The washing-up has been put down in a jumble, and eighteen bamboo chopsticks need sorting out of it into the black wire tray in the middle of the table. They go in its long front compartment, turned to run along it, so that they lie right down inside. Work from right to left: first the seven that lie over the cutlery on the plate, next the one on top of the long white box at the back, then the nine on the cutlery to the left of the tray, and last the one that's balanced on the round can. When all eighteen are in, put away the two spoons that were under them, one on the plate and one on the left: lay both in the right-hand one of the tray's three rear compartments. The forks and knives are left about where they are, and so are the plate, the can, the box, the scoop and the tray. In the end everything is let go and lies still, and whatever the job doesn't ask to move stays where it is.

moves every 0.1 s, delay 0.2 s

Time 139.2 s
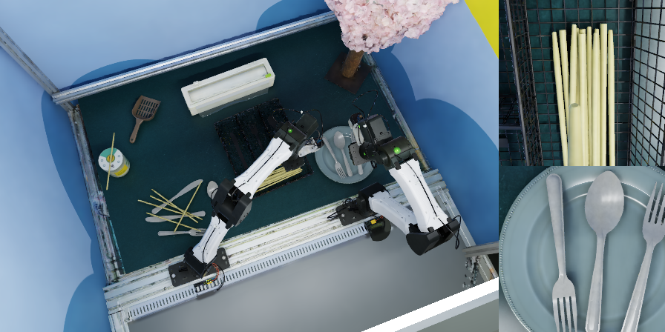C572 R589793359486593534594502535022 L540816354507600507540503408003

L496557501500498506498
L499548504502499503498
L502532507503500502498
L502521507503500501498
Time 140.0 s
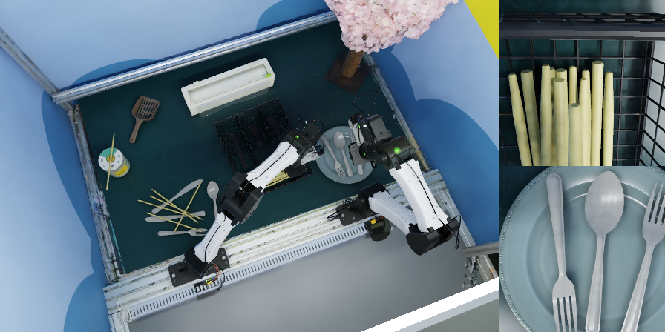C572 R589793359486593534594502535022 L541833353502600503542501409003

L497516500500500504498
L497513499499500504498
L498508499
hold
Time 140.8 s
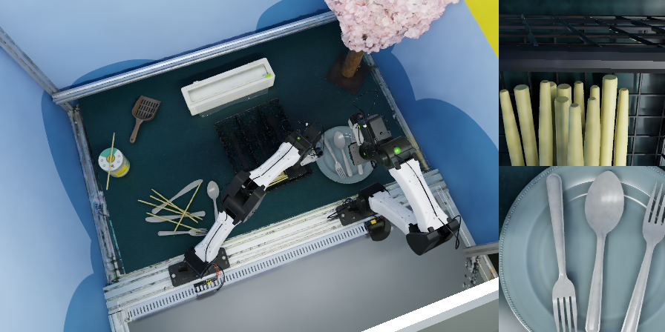C572 R589793359486593534594502535022 L540838353498600503542503409003

L500497499
L501497500
L501497500
L501497500
L501497501
L501497501501500499514
L501497501501500499513
L501498501501500499510
L500498501
L500498500
L500498500
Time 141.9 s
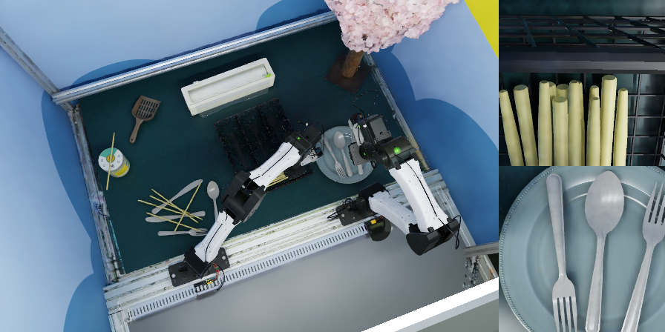C572 R589793359486593534594502535022 L540838353498600503542503409015

L500489500
L500480500
L497458499500498499500
L495438499500496499500
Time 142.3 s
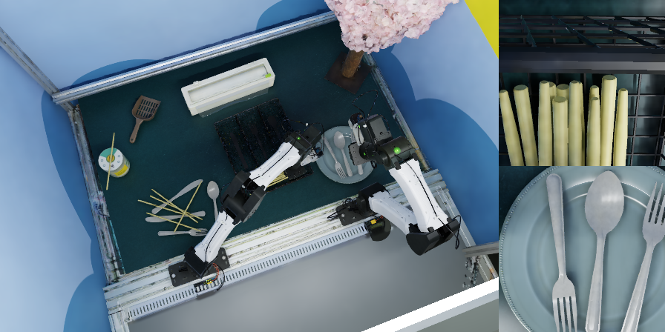C572 R589793359486593534594502535022 L540838353498600502542503409015

L475438492500492500500
L455448483498489501500
L431471473495485503500
L419488475495481503500
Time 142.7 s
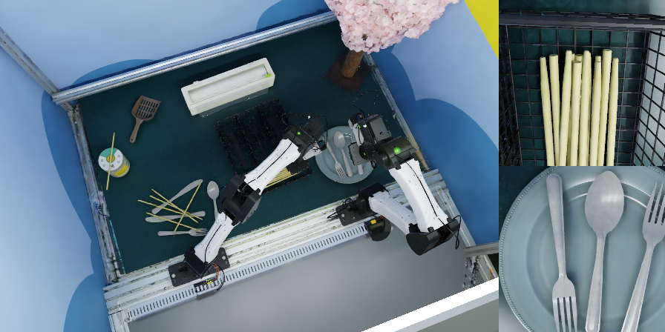C572 R589793359486593534594502535022 L540823353501600505545505411015

L417501477496478502500
L423504480498477501500
L428503482500477500500
L428502483501477499500
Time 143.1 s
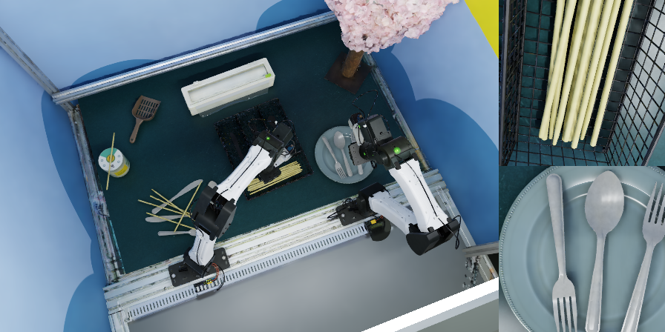C572 R589793359486593534594502535022 L512817342494600498561502421015

L426503482501477500500
L425503480500478501500
L425504479500481501500
L425505478499483502500
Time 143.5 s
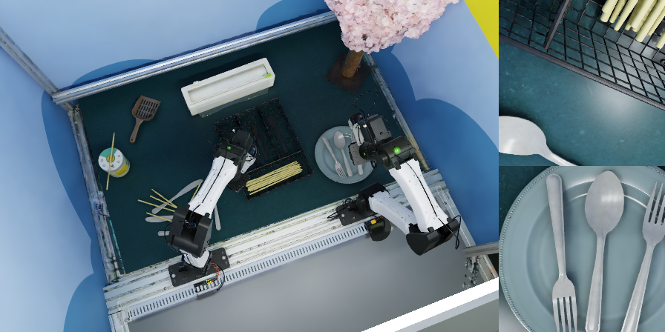C572 R589793359486593534594502535022 L487817334495600497580503440015

L430513478499487502500
L435521479499491502500
L453535484
L467544490
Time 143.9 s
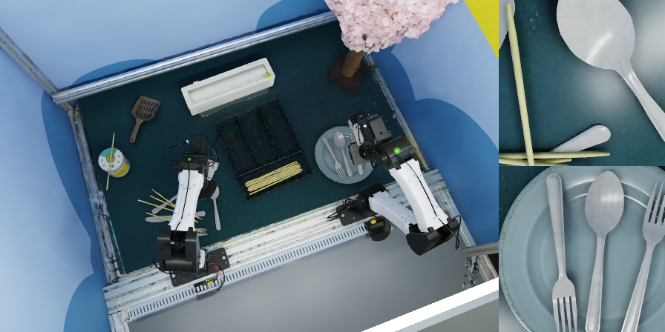C572 R589793359486593534594502535022 L466818327495600496591503459015

L483543498501505500500
L491537504502505500500
L494524508502503500500
L495514507
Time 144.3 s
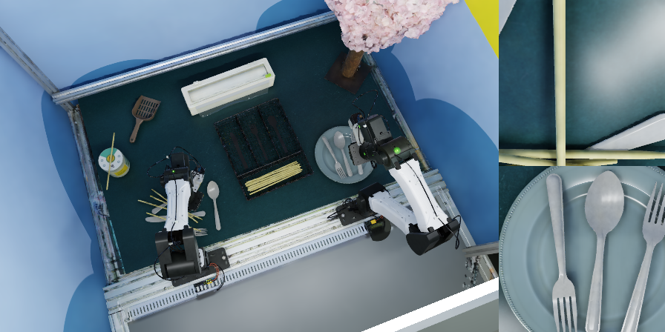C572 R589793359486593534594502535022 L453831319494600493593503463015

L496507505
L496506501
L497506499
L497506498
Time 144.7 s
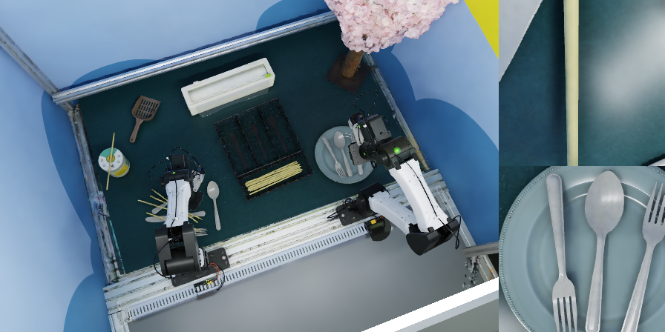C572 R589793359486593534594502535022 L453835322493600497592505462015

L498505497
L499503498
L500501498
hold
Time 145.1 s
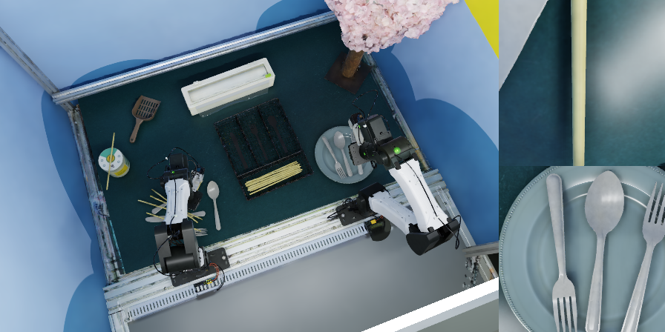C572 R589793359486593534594502535022 L452836322493600495592504461015

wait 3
L500505499
L500510499
L499513499
L499513501
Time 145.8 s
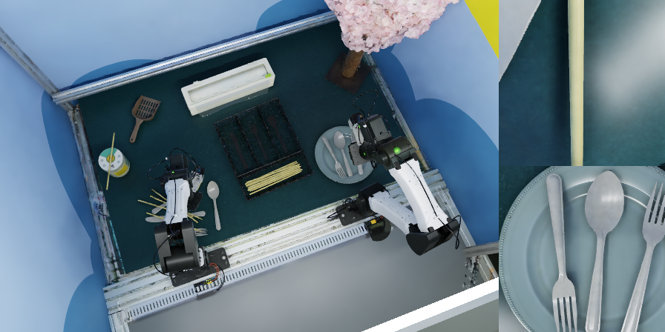C572 R589793359486593534594502535022 L452837321494600494592504461015

L499510503
L499508504
L499505505
L499502504
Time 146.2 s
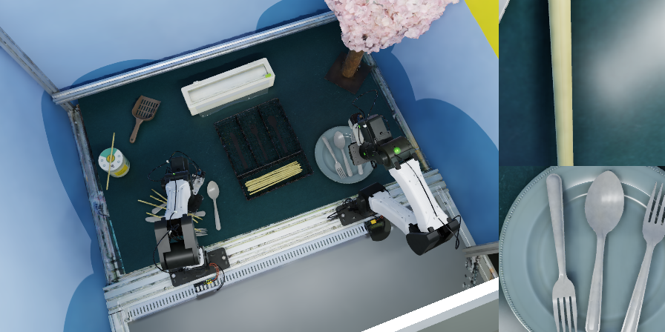C572 R589793359486593534594502535022 L452841320494600493592503461015

L499500504502500500485
L499500503502500500485
L499500503
L499500502
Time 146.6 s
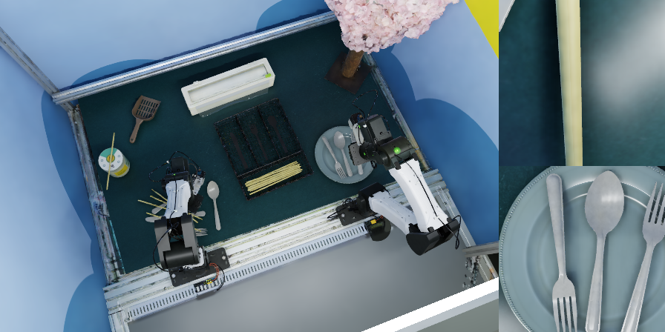C572 R589793359486593534594502535022 L452842320494600493592503461004

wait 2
L499489501
L500478501
L500453502
L500430503
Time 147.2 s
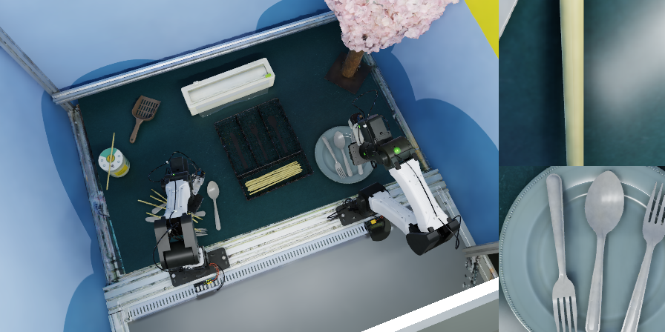C572 R589793359486593534594502535022 L452842320494600494592503461004

L501430501
L502444492497501500497
L504470484493501499497
L504485484493501499497
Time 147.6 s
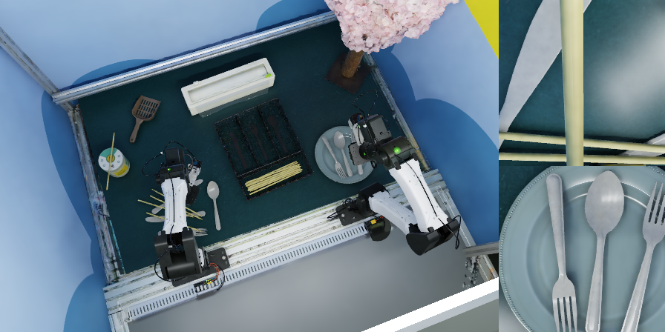C572 R589793359486593534594502535022 L450824325492600501592507462004

L503491489495501499497
L502491495
L502491498
L501491500
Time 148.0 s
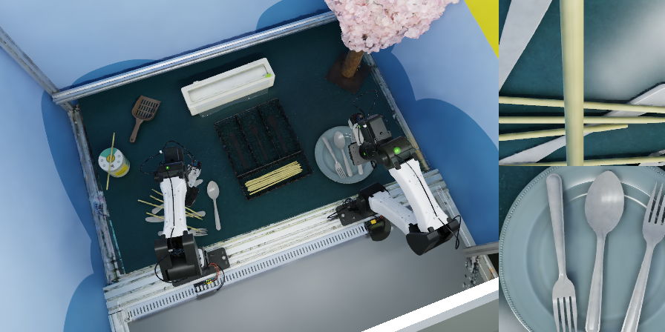C572 R589793359486593534594502535022 L451820321494600495592504461004

L501493501
L501496500
L501498499
hold
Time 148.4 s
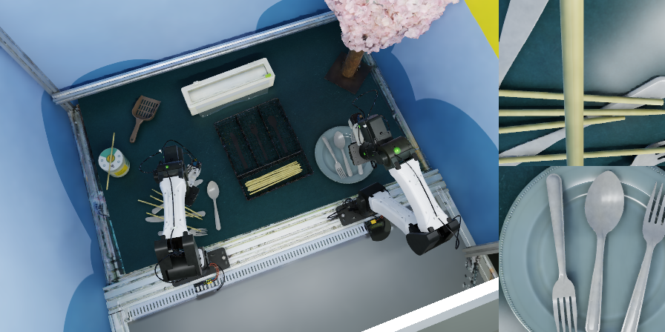C572 R589793359486593534594502535022 L451819321494600495592504461004

hold
hold
hold
L510499505501502500497
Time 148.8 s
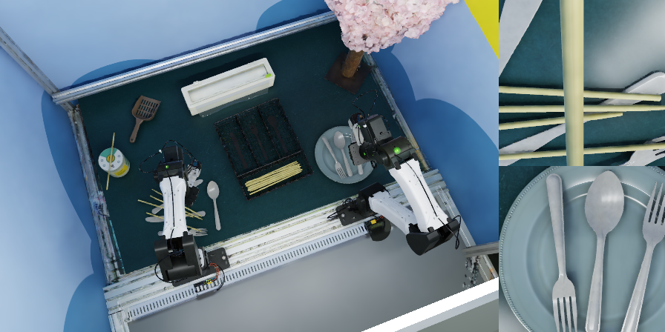C572 R589793359486593534594502535022 L451818321494600494592503461004

L521499508501504500497
L545498516502509499497
L564499521501513498497
L577500525501517497497
L581503526500518496497
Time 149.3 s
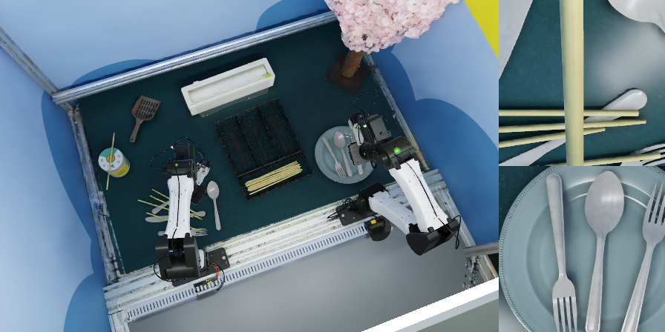C572 R589793359486593534594502535022 L460817324493600497587505451004

L581504526500519496497
L581503527500520496497
L582503527501520496497
L582503527501521496497
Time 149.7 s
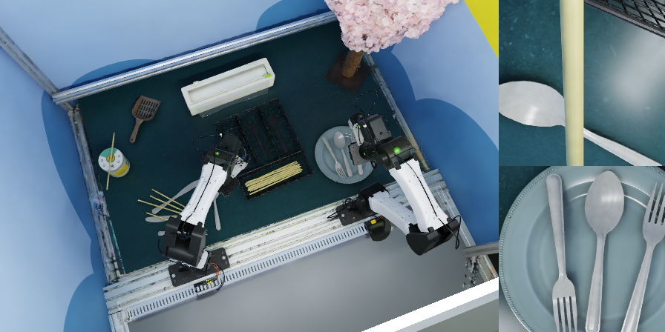C572 R589793359486593534594502535022 L486816333494600500571505430004

L581506525500520497497
L579508523499519498497
L562525515498514500497
L545539507497509501497
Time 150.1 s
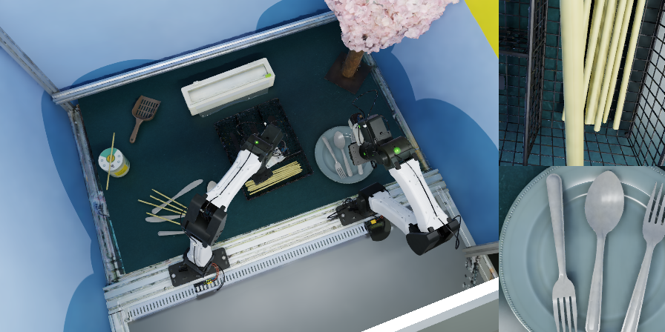C572 R589793359486593534594502535022 L514814345499600506552506415004

L522554499496504501497
L511560500497501500497
L506554500
L506546501
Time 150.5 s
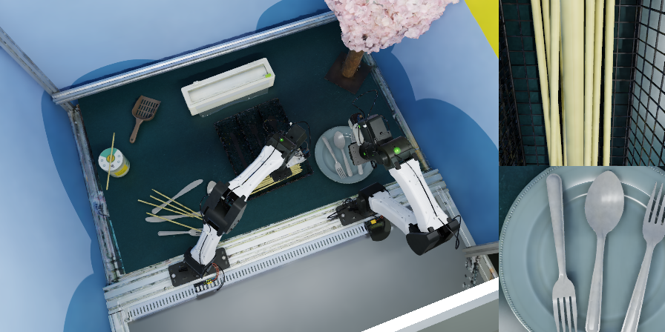C572 R589793359486593534594502535022 L527824347498600504542505410004

L508531503
L507521502
L505516500
L503516498
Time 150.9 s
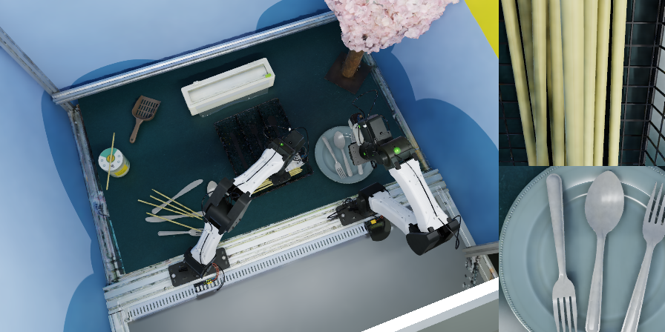C572 R589793359486593534594502535022 L527833347498600504542505410004

L502516496
L501516496
L501515495
L501510496
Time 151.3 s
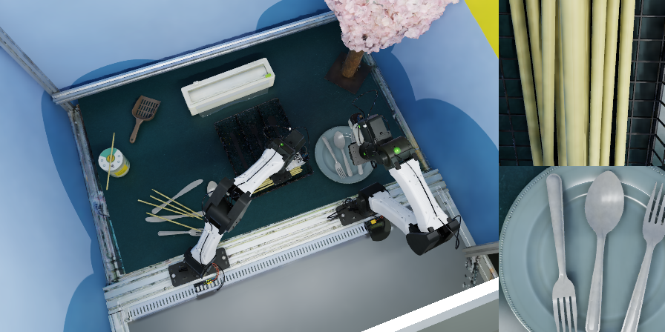C572 R589793359486593534594502535022 L528834348499600506542505410004

L501504498
hold
hold
hold
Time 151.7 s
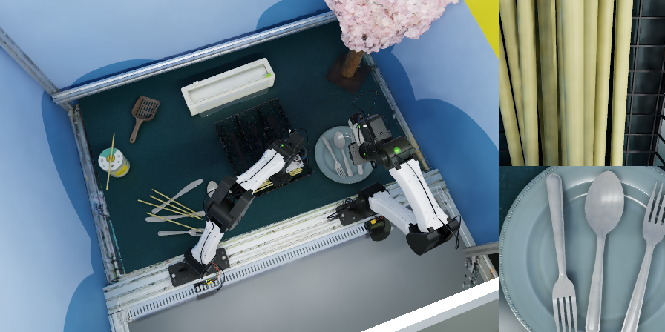C572 R589793359486593534594502535022 L528837347499600503542503410004

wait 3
L500499500500500500514
L500498500500500500512
L500498500500500500509
hold
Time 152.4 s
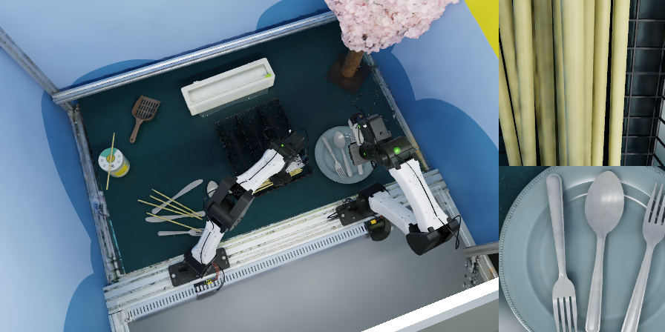C572 R589793359486593534594502535022 L528837347499600503542503409010

hold
hold
L501489501
L501479501
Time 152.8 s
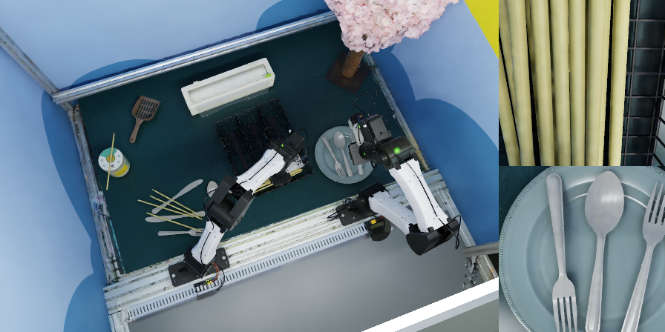C572 R589793359486593534594502535022 L528837347499600503542503409015

L498457499501493500500
L495439498501486499500
L475438488501473499500
L456443478501462499500
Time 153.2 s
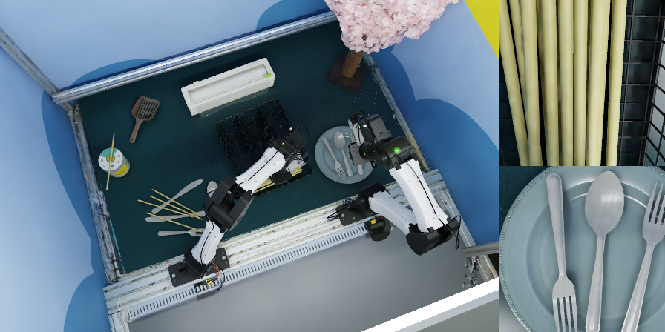C572 R589793359486593534594502535022 L528833348498600502545503411015

L436461467499450500500
L425479465498441501500
L425492467498435501500
L431497469500433500500
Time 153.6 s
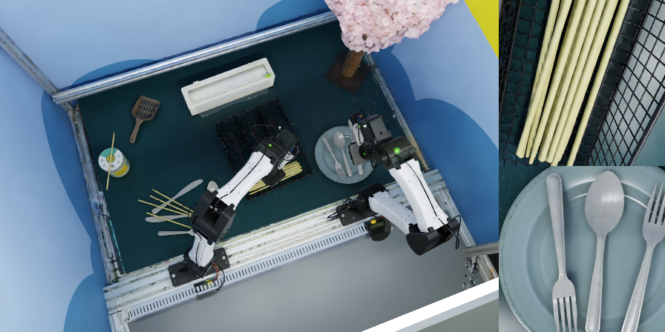C572 R589793359486593534594502535022 L520818341500600504567503426015

L436496472502432499500
L438495474503432499500
L438495476503432500500
L437496474502433500500
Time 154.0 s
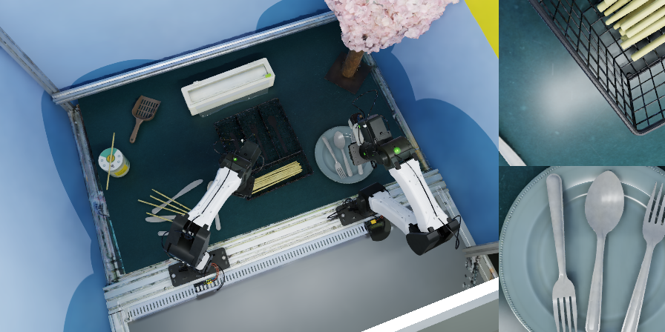C572 R589793359486593534594502535022 L493817326496600498599504490015

L433498470501433500500
L430498466500434501500
L428498462498438501500
L428499460498443501500
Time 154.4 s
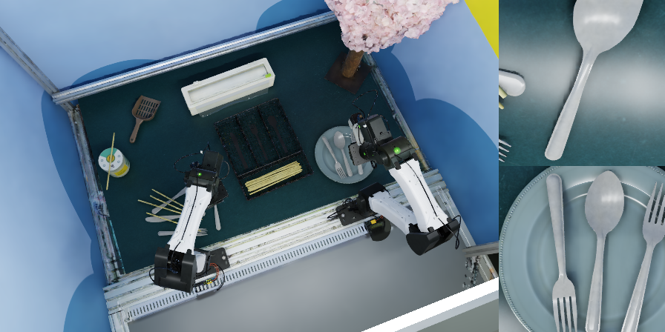C572 R589793359486593534594502535022 L473816318499600500582501557015

L443500465497459501500
L459500472497473500500
L480500483497489500500
L491501490498497500500
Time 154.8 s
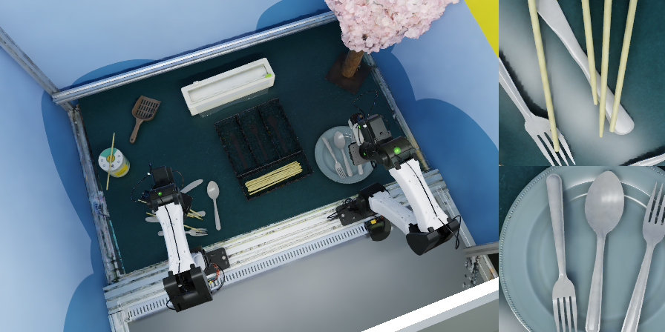C572 R589793359486593534594502535022 L451815308499600499534501594015

L498501493
L499501494
L499501494
L499501494
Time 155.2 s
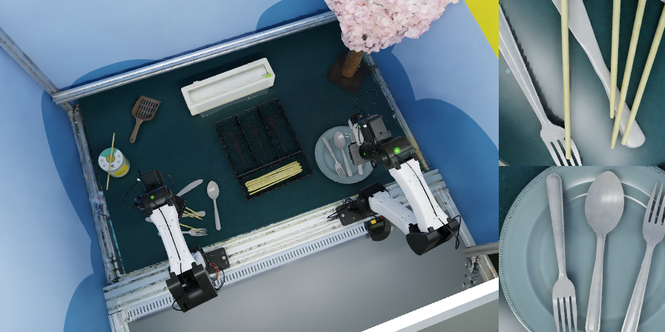C572 R589793359486593534594502535022 L448815306500600499528501596015

L498500494
L498500496
L498499497
L498500498
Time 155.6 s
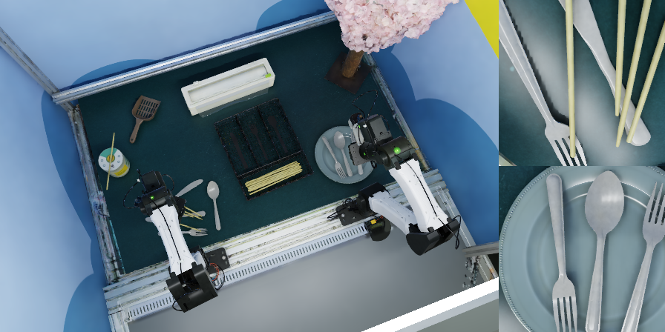C572 R589793359486593534594502535022 L448815305500600498529502596015

L498500499
hold
hold
hold
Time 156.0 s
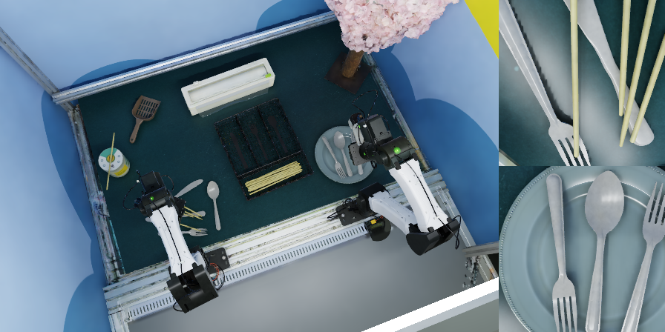C572 R589793359486593534594502535022 L448815305500600498529502596015

hold
hold
L497510502
L494520503
L486543506
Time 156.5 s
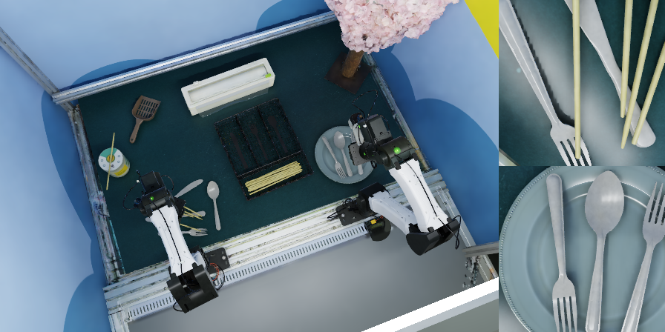C572 R589793359486593534594502535022 L448815305500600497529503596015

L480560511
L482557514502501502500
L485545518505502504500
L487522521508502505500
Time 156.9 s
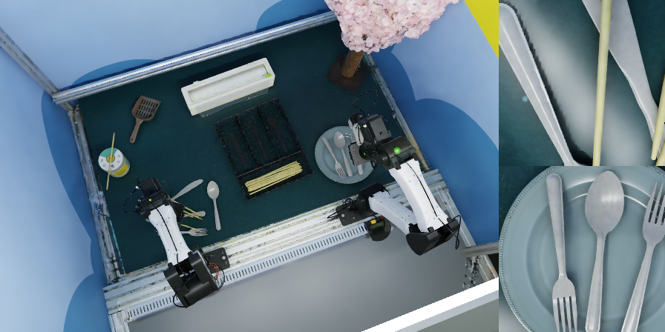C572 R589793359486593534594502535022 L446829302503600491527508596015

L490510517507501504500
L493502513505501503500
L496502508503500501500
L497502505
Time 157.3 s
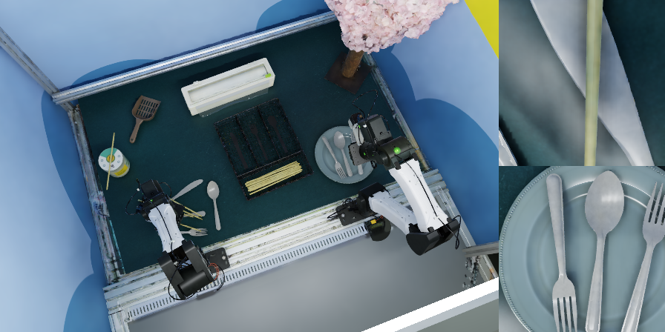C572 R589793359486593534594502535022 L444837304501600494528505596015

L498501504
L499501503
L500501502
hold
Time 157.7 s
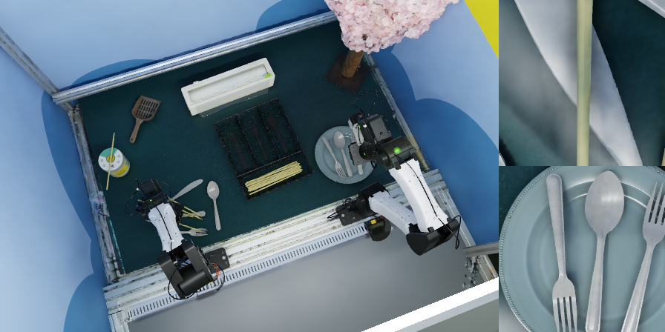C572 R589793359486593534594502535022 L443838305500600496528504596015

hold
hold
hold
L501504500
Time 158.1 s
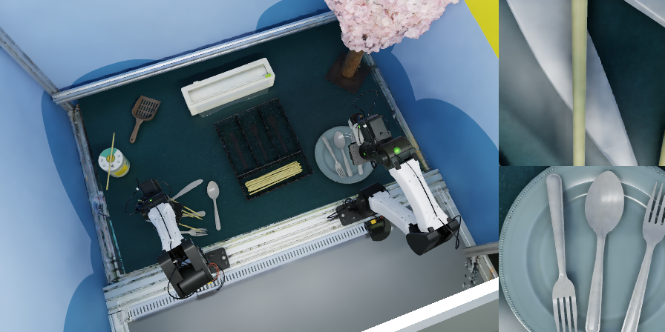C572 R589793359486593534594502535022 L442838306499600496528504596015

L501508501
L501510500
L501511500
L501509502
L500508502
L500505502
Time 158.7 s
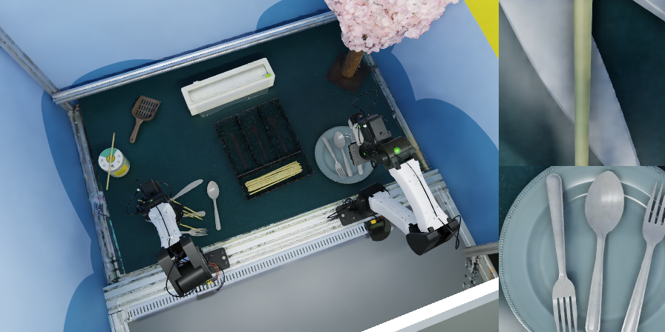C572 R589793359486593534594502535022 L443841306500600495528504596015

L501503501
L501501501501501500485
L501501500500501500485
hold
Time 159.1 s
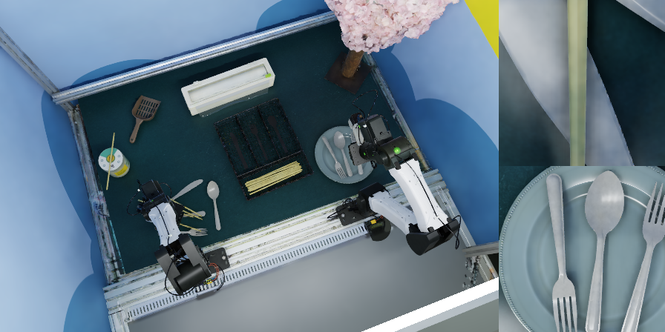C572 R589793359486593534594502535022 L442842306500600496528504596009

L502501499
L502501499
L501501499
L501490498
L501479498
L501454499
L499430503
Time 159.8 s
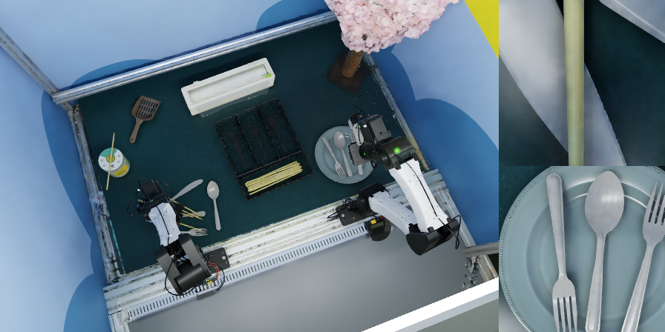C572 R589793359486593534594502535022 L442842306500600496528504596004

L499431502
L503446494
L508472487495500497497
L507486488495500497497
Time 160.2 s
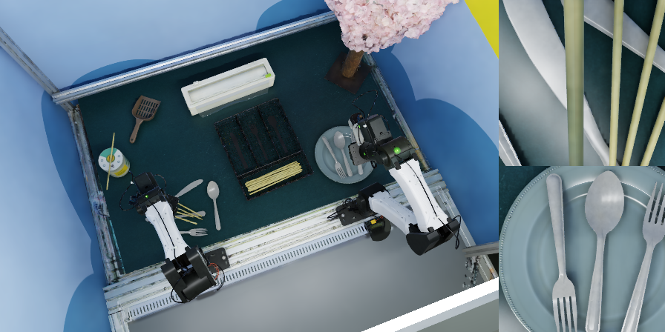C572 R589793359486593534594502535022 L440826310497600501528500596004

L504491493
L501492498
L500492501
L499492502
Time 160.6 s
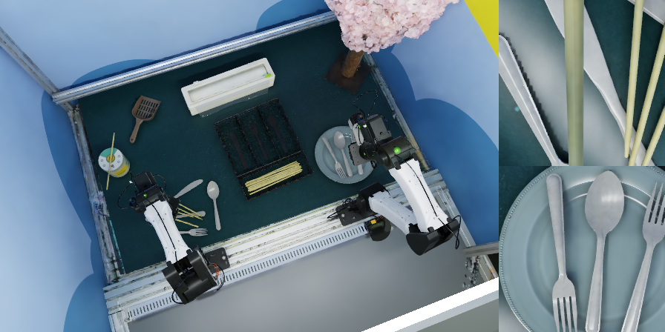C572 R589793359486593534594502535022 L443821306500600495528504596004

L499493502
L499495502
L500497501
hold
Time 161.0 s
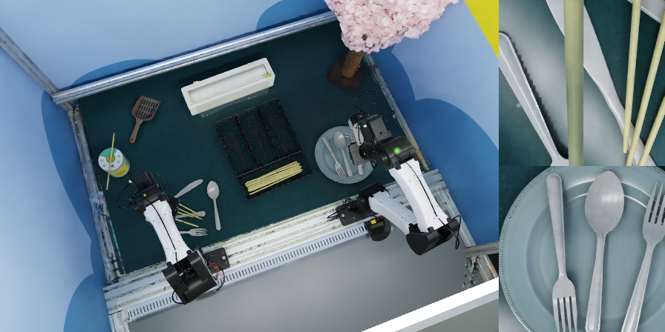C572 R589793359486593534594502535022 L442819306500600496528504596004

hold
hold
L509497505501505500497
L518495510501510500497
L540492521501526500497
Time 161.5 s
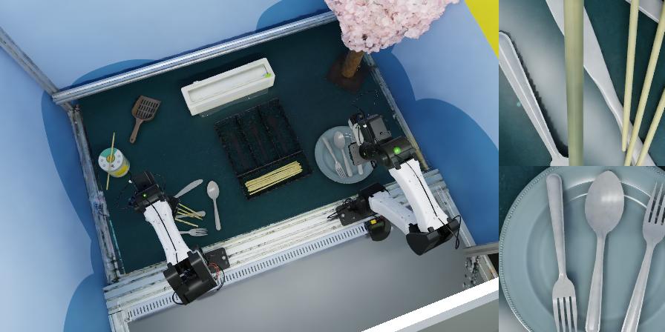C572 R589793359486593534594502535022 L442819307499600496529504596004

L557490529500538500497
L566493533500548500497
L565499532499551500497
L560504530498554501497
